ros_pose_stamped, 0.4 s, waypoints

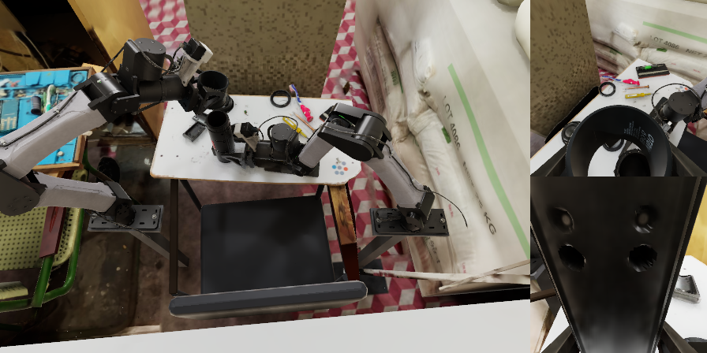R 213 119 55, 14 99 -8, 99 -14 -1, 64. L 244 131 291, 51 -69 -51, -81 -59 0, 73. Camera -289 -25 908, 43 3 -90, 2 -100 -2
right_pose: {position: {x: 0.2127, y: 0.1188, z: 0.0547}, orientation: {x: -0.555, y: -0.481, z: -0.509, w: 0.448}}
right_gripper: {position: 0.0640}
left_pose: {position: {x: 0.2439, y: 0.1312, z: 0.2912}, orientation: {x: 0.774, y: -0.394, z: 0.442, w: 0.223}}
left_gripper: {position: 0.0731}

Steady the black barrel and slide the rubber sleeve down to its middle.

right_gripper: {position: 0.0226}
left_pose: {position: {x: 0.2272, y: 0.1188, z: 0.2805}, orientation: {x: 0.787, y: -0.386, z: 0.431, w: 0.212}}
left_gripper: {position: 0.0328}
